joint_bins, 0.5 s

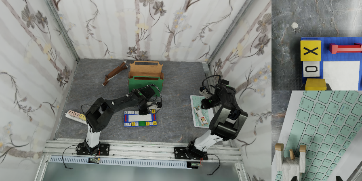R joints -25 99 72 -59 -3 -46, 294 -430 71, 6 3 -100, 36 -93 -1, 44. L joints -50 111 81 -45 12 35, 249 -27 52, 0 -30 -95, -100 -5 2, 22. Camera -122 33 974, 50 2 -86, 4 -100 0

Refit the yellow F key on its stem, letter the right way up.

128 128 128 128 128 128 119 128 128 128 129 128 128 0
